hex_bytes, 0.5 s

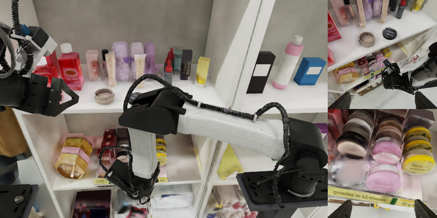R -57 706 542, -3 61 79, 96 -21 19, 79. L -206 275 399, 40 57 71, 90 -12 -41, 79. Camera 421, 3 60 80, 100 -5 0

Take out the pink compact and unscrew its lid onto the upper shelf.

80081593E7C682D8A1258800800800800800800257
